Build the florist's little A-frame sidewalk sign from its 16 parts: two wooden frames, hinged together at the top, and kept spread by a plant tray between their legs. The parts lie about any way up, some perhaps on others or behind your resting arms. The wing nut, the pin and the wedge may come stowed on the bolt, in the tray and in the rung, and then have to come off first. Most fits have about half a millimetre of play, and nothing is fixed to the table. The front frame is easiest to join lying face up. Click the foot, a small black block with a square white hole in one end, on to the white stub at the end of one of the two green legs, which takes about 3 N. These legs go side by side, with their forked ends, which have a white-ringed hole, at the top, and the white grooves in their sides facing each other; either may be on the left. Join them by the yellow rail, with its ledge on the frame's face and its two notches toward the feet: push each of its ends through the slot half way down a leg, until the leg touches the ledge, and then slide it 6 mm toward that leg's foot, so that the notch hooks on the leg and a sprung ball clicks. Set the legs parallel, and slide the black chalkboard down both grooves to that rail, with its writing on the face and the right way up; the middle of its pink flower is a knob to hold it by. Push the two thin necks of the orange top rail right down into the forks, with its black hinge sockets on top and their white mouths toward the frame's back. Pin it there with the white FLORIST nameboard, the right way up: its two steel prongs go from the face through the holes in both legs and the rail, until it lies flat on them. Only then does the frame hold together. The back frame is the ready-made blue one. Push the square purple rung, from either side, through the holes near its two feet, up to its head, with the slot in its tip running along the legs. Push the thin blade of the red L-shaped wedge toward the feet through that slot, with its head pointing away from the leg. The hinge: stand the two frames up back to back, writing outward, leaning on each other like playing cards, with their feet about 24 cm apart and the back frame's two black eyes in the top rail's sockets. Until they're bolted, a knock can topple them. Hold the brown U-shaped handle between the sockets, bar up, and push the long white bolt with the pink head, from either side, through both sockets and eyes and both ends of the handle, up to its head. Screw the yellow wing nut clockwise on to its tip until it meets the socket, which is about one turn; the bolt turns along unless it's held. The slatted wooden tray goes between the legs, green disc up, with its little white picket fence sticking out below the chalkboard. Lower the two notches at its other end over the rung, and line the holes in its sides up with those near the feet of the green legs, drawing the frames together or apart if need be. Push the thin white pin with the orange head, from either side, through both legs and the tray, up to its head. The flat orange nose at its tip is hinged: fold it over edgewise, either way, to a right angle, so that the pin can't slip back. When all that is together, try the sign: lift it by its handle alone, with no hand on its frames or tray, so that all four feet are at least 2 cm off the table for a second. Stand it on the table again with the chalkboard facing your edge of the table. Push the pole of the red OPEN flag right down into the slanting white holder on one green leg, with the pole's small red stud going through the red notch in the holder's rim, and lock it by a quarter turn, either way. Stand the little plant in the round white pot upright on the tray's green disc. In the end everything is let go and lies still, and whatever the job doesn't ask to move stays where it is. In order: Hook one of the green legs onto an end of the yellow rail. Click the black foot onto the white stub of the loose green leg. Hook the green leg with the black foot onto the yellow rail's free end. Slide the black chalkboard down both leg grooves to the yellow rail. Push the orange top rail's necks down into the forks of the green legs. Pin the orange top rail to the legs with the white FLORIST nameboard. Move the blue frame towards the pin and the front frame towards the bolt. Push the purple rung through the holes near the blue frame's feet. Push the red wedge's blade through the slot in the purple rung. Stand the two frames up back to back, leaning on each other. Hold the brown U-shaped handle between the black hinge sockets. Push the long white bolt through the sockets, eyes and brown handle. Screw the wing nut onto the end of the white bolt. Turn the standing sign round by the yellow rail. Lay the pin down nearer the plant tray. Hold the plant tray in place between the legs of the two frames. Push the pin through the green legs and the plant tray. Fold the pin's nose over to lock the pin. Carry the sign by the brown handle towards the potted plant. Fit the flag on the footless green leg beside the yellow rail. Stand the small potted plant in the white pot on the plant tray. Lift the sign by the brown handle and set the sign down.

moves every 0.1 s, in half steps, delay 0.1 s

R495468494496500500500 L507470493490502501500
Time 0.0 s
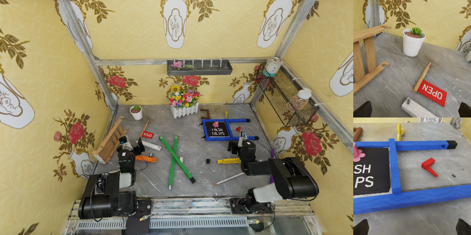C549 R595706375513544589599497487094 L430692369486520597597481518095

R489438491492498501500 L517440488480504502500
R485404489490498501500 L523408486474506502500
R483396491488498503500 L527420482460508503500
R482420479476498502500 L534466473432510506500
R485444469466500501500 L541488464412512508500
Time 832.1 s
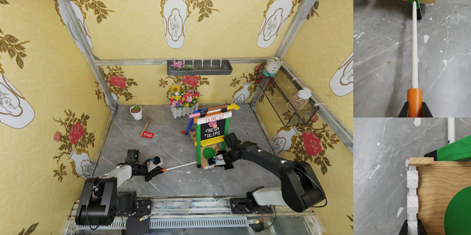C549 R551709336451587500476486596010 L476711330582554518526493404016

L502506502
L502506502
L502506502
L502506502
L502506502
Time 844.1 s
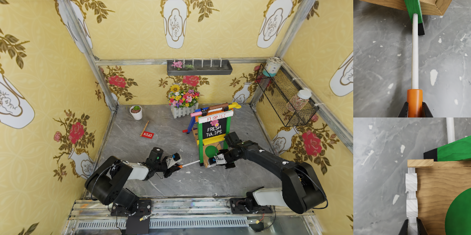C549 R554709338458591505476484596011 L500715336579558520529493405016

R498500498498500502500 L502490496
L502490496
L504488498
L504486500
L504484500
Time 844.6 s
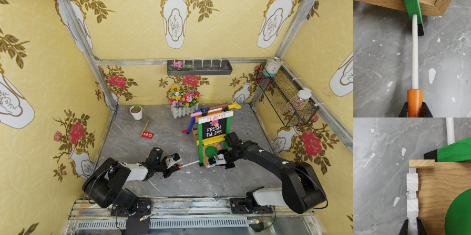C549 R554709338457590504476484596010 L500714335579558520530493405016

L506486501
R502502502 L506486501
R504502502 L508486503
R504502502 L506486503
R504502502 L506488503
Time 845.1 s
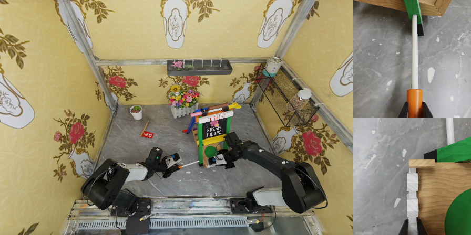C549 R553709338456590504476485596010 L500714335578559519530492405016

R502502502 L506488503
L506488503
L506490503
R502502502 L506490503
L506490503
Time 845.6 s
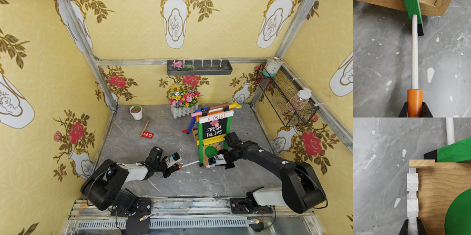C549 R553709338456590504476485596010 L500713335578560519530491405016

L506490503
L506490503
L506490503
L506492503
L506492503
L506492503
L506492503
L506492501
L504492502
L504492504
L504494502
L504494502
L504494502
L504494502
L504494502
L504494502
L502496502
hold
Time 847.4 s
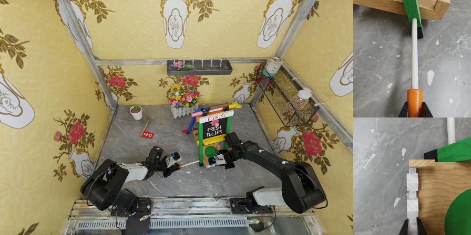C549 R554710338457590504476484596010 L500712335579558519529491405016

hold
L498504498
L498504498
L498506498
R502500502 L496506498
R504500502500498500500 L496506500
R504500502 L496506500
R502500502500496502500 L496506500
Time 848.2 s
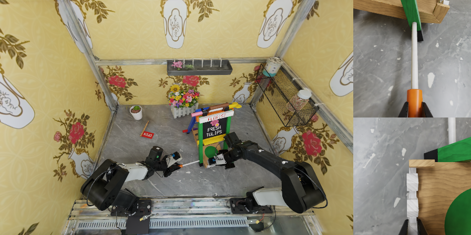C549 R554710338457590504476484596010 L501712336580557519529492405016

R504500502 L498506500
R504500502498496502500 L498506502
L500506502
L502506502
R500496500 L504508502
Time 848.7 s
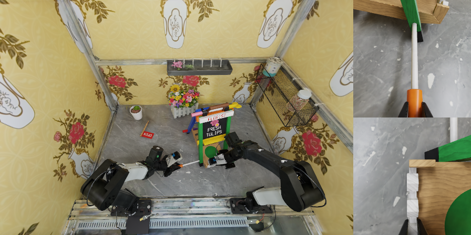C549 R554710338456590503475484596010 L501711336580557519529492405016

R500496500 L504508504
R500494500 L506508505
R500496500 L508508505
R498494500 L508508505
R498494500 L506508505
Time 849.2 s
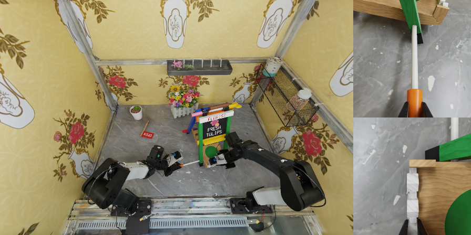C549 R555710338456590503474485595010 L502711336580557518528492404016

R498496500 L506510505
R496496500 L506510505
R496496500 L506510505
R496498500 L506510505500496504500
L506510505500496504500
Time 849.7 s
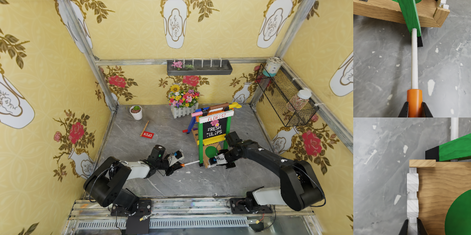C549 R555710338457590502474485596010 L504711337580557518528491404016

L507510507498496504500
L507512507498496504500
L506512505498496504500
L506512505500496504500
L506512505500496504500
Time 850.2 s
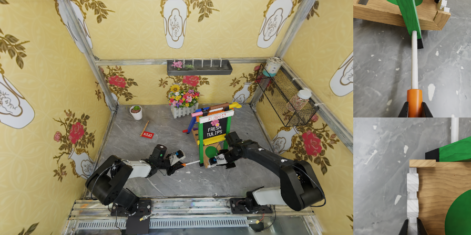C549 R555710338457590502474485596010 L505711337580557518527491404016

L509512507500496504500
L509510507500496504500
L506510505500496504500
L506510505500496504500
L509512507500496504500
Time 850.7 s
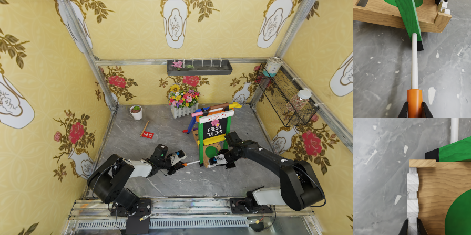C549 R555710338457590502474485596010 L507711338580557518527491404016

L511512507500496504500
L509512507500496504500
L506512505500496504500
L505512506500496504500
L503512506500496504500
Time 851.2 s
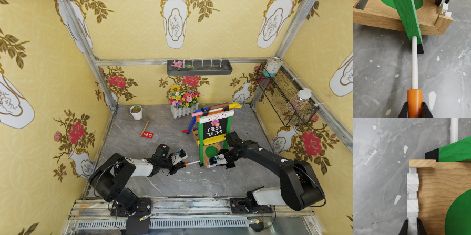C549 R555710338456590502474485596010 L508711338580557518527491404016

L500512504500496504500
L500512504500496504500
L500512504500496504500
L500512504500496504500
L498510502498496504500
L496510502498496504500
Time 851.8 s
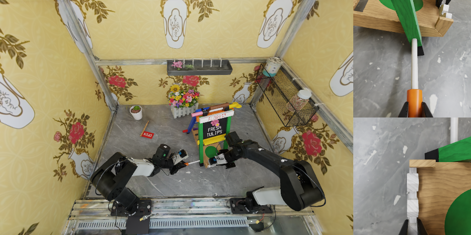C549 R555710338456590502474485595010 L509711339580557518527492404016

L494510501498496504500
L494510501498496504500
L494510501498496504500
L494508501
L494508501
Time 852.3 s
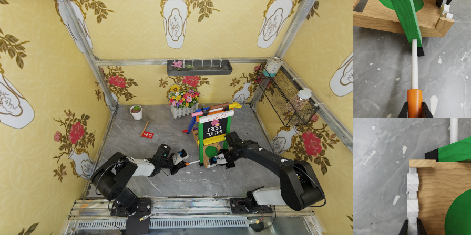C549 R555710338456590503474485595010 L510711339580557519528493404016

L494508499
L494508499
L494506499
L494506499
L496506496
L496506496
L496506496
L498506496
L498504496
L498504496
L498504496
L498504496
L498504496
L498504496
L498502498
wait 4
L500500502498502500500
L502500504
L505500506500504500500
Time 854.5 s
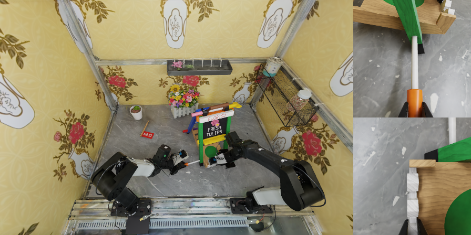C549 R554710339456590503474484595010 L509712338579559519529492405016

L507498507
L509496509500506498500
L511496509502506498500
L511494509
L513494507
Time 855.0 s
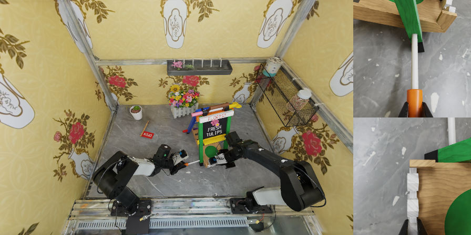C549 R554710339455589503474484595010 L509713339579559518528491404016

L513494507
L513494507
L513494507
L513494507
L513494509
L513492509
L513492509
L513492507
L513492507
L513492509
L511492509
L511492509
L511492509
L511492509
L505494506504502500500
L500494500502500502500
L496492500
L492492499
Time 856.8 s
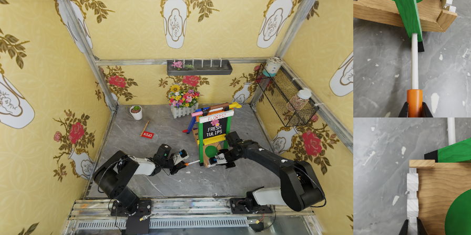C549 R554710339455589503475484595010 L509713339579559517528490404016

L490490499504502500500
L492492499508502499500
L494492499508502495500
L494492499507502489500
L494490499509502487500
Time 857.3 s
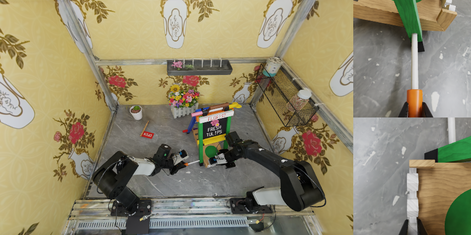C549 R554710339455589503475484595010 L509713339578559518528492404016

L496490500509502483500
L498490500507502483500
L500490500506502481500
L500488500506500481500
L500488500506500481500
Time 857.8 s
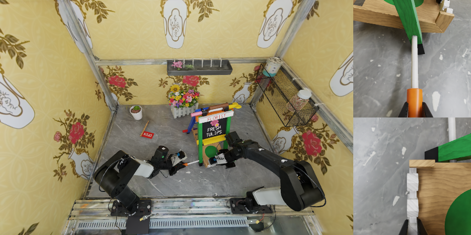C549 R554710338455589503475484595010 L508713339582553520527494404016

L500488500506500481500
L500488500506502481500
L502486500506502479500
L502486500506502481500
L500486500506500481500
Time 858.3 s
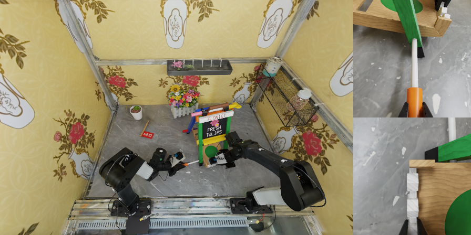C549 R554710338455589503475484595010 L508714339586546522527494404016

L500484500506500481500
L500484500506500479500
L502484502506502479500
L502482502506502481500
L502482500507500483500
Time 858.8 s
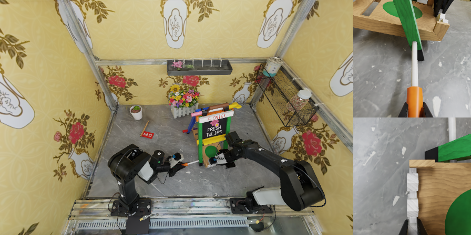C549 R554710338455589503475484595010 L508714339590538523527493404016

L500482500507500485500
L500480500507500485500
L502482502505502488500
L502482502505502490500
L504484502503502492500
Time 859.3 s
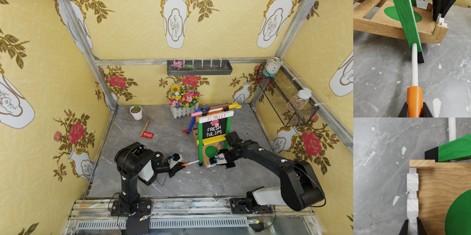C549 R554710339455589503475484595010 L508714339591534524528493404016

L504484502503502494500
L504484502503502494500
L504484502505502494500
L504484502505502494500
L504484502505502494500
L504486502506502495500
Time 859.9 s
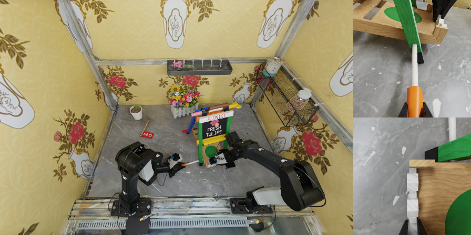C549 R554710339456590503475484595010 L508714339591533524528492404016

L504486502506502495500
L502486502506502495500
L502486502506502495500
L502486502506502495500
L502488502504502496500
L502490502
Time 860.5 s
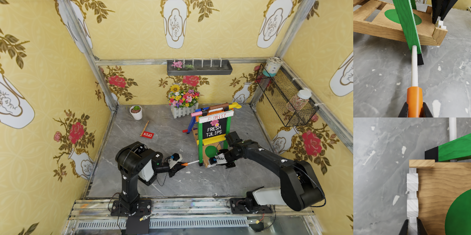C549 R554710339456590503475484595010 L508714339592532524527492404016

L502494500
L502496500
L502496500
hold
hold
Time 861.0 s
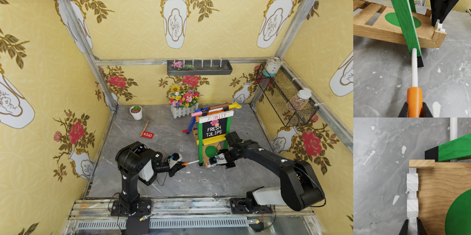C549 R555710339456590503475484595010 L508713339592531524527493404016

hold
hold
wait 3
L500504502
L498504502500500498500
L500504504506500497500
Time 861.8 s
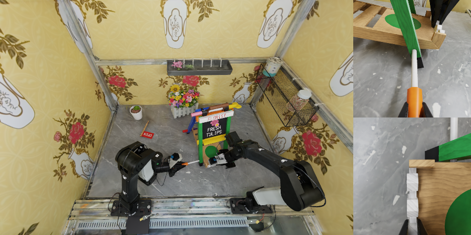C549 R555710338456590503475484595010 L509712339592530524527493404016

L500506504512500499500
L502504504516500501500
L504502504520500504500
L504502504512500503500
L505502506506498501500
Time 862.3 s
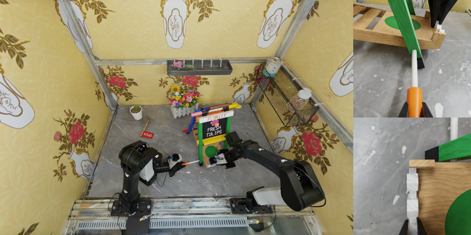C549 R555710339456590503475484595010 L509713339593528524526497403016

L506502505494498499500
L508502505488498497500
L510502505480498496500
L510504505475500494500
L510506505482500498500
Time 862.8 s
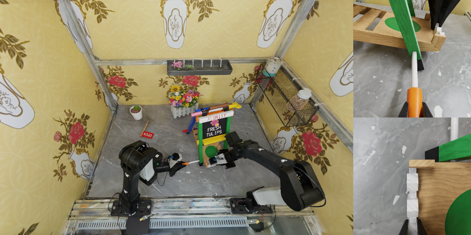C549 R555710338456590503475485595010 L509712339593527523526494404016

L510506503490500501500
L508508503502500504500
L506508503508498505500
L505508506508498505500
L505508506508498503500
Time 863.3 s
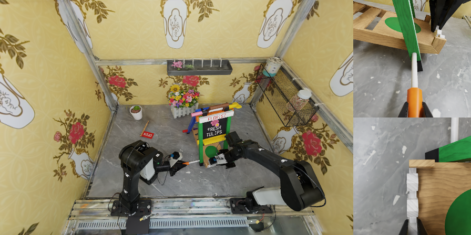C549 R555710338456590503475485595010 L510712340594527522525489404016

L505508506506498503500
L504506504504498504500
L504506504504496504500
L504506504504496504500
L504506504
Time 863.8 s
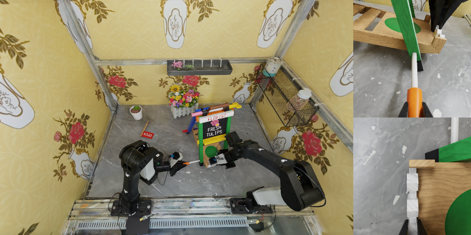C549 R555710338456590503475485595010 L510712340594527522525491404016

L502506504
L500506504
L500506504
L498506504
L498506502
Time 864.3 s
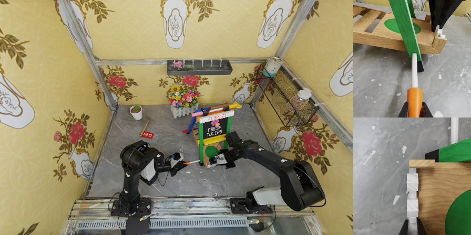C549 R555710338456590503475485595010 L511712340593527523526494404016

L498506502
L496506500
L496504500
L498504500
L498504500
L498504498
L498504500
L498504498
L498504498
L498504498
L498506498
L498508498
L496508498
L496510498
L496508498
L496506498
L496506498
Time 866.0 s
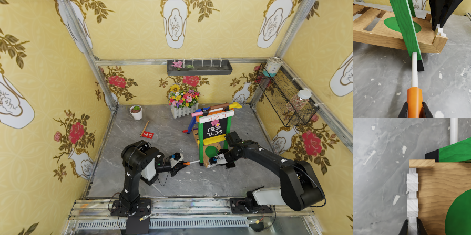C549 R555710338456590503475485595010 L511713340593527523526494404016

L496504498
L496504498
L496504498
L496504500
L496504498
L496504498
L496504498
L498502498
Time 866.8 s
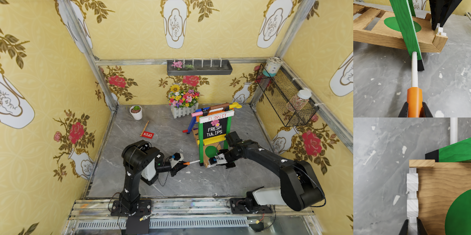C549 R555710338456590503475485595010 L511713340593527523526494404016

L498502498
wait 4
L502500498
L504500498498498500500
L506500499
L506500499
L508500499
L510498501
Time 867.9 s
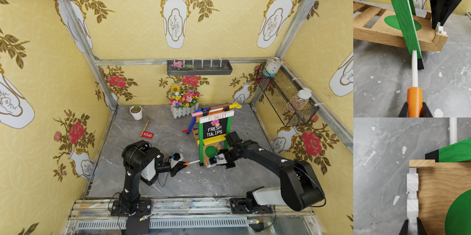C549 R554710338456590503475485595010 L511713340593528523526493404016

L508498501
L508498501
L508498501
L508498501
L506498503
L506498503
L506498503
L506498503
L506498503
L506498503
L504498504
L504498504
L504498504
L504498504
L500498502502500500490
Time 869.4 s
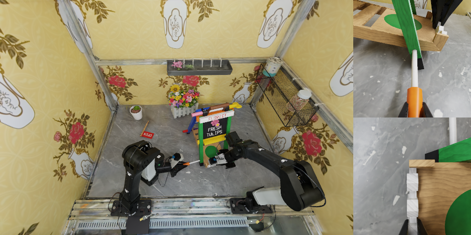C549 R555710338456590503475485595010 L511714340593528524527492404016

L498496500
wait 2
L498496500
L498496500
L498494500502500502490
L498494500500502504490
L498494500
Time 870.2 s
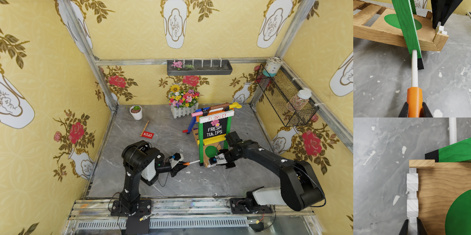C549 R555710338456590503475485595010 L511713339593529524527492404016

hold
hold
hold
hold
L500498500506502499490
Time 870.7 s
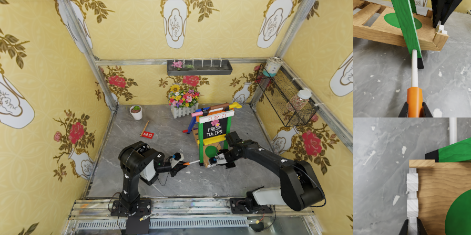C549 R555710338456590503475485595010 L511713339592530524527492404016

L500498502508502501490
L502498502512502501490
L502498502516500503490
L504498502516500503490
L506498501514500503490
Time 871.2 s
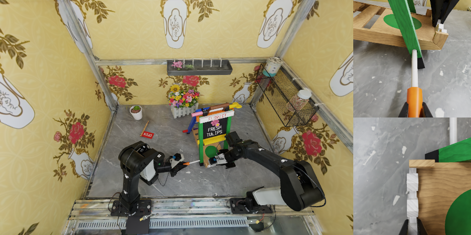C549 R555710338456590503475485595010 L511713340592530525527497404016

L506498501508500499490
L506498501500498498490
L506498501494500497490
L508498501488500495490
L510498501483500493490
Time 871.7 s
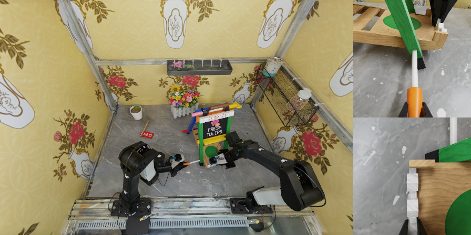C549 R555710338456590503475485595010 L511713340592530525526500404016

L510498501479500492490
L510498501477498492490
L510498501477500492490
L510498501485500493490
L510500501492500495490
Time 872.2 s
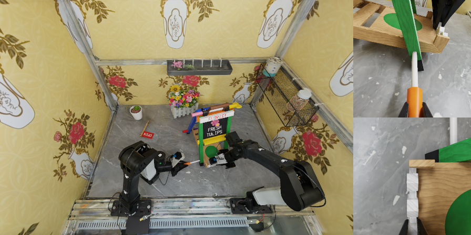C549 R555710338456590503475485595010 L512713340593530522527489404016

L508500501500500498490
L508500503506500499490
L508500503510500501490
L508498503512500501490
L508498503510500501490
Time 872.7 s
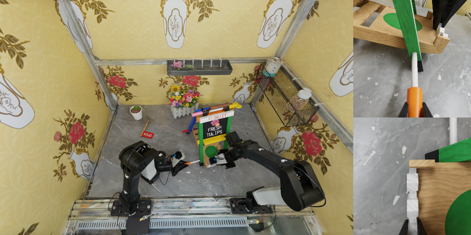C549 R555710338456590503475485595010 L513713340593530522527489404016

L506498503508500499490
L506498503
L506498503
L506500503
L504498504
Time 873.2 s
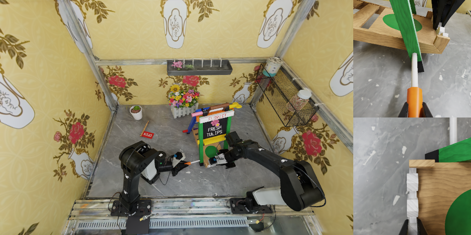C549 R555710338456590503475485595010 L513713340592530523527492404016

hold
hold
hold
L502498502506500501490
L502498502512500503490
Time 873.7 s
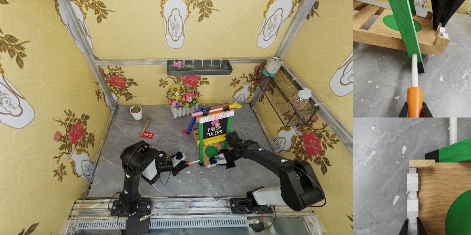C549 R555710338456590503475485595010 L513713340593530523526492404016

L502498502514500503490
L502498502514500503490
L502498502512500503490
L504498502510500503490
L504498502506500501490
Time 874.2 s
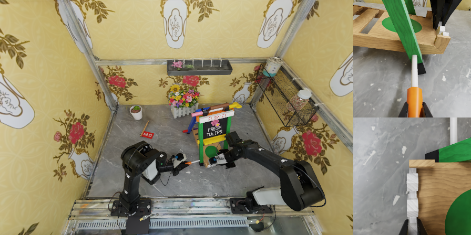C549 R555710338456590503475485595010 L514713341592530525526500404016

L504498502
L504500502496500498490
L506500501492500497490
L506500501486500495490
L506498501482500496490
